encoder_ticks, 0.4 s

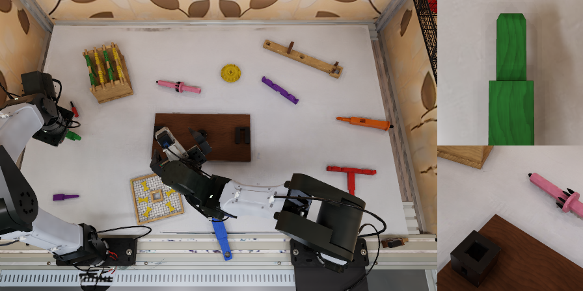R joints 68 111 55 26 38 8, 276 101 106, 83 40 -39, 50 -84 19, 103. L joints 15 100 62 -38 -17 -54, 327 443 56, 15 33 -93, 94 -33 3, 20. Camera 7 -18 856, 33 0 -94, 0 -100 0
2820,3307,2676,2338,2478,2134,103,2218,3186,2753,1615,1859,1437,20

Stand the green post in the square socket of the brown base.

2820,3307,2676,2338,2478,2134,103,2182,3175,2916,1336,2042,1328,0
